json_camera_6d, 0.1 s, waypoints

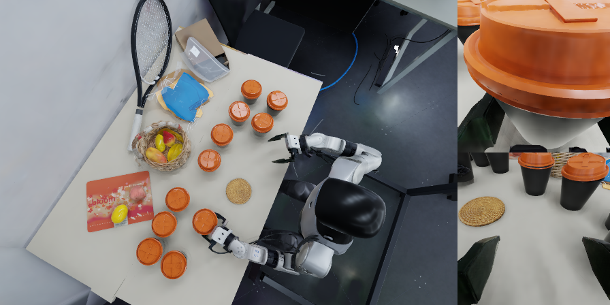R 174 -4 895, -93 21 31, -13 -96 27, 81. L -90 263 868, -79 -49 37, 58 -79 21, 70. Camera 955, 0 -27 -96
{"right": {"position": [0.174, -0.004, 0.895], "rotation": [-0.349, -0.207, -0.914, -0.129, -0.955, 0.266], "gripper": 0.081}, "left": {"position": [-0.090, 0.263, 0.868], "rotation": [-0.186, -0.377, -0.907, 0.581, -0.787, 0.208], "gripper": 0.070}}

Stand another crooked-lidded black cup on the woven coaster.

{"right": {"position": [0.194, -0.024, 0.918], "rotation": [-0.312, -0.266, -0.912, 0.018, -0.961, 0.274], "gripper": 0.082}, "left": {"position": [-0.118, 0.281, 0.851], "rotation": [-0.156, -0.346, -0.925, 0.483, -0.844, 0.234], "gripper": 0.059}}
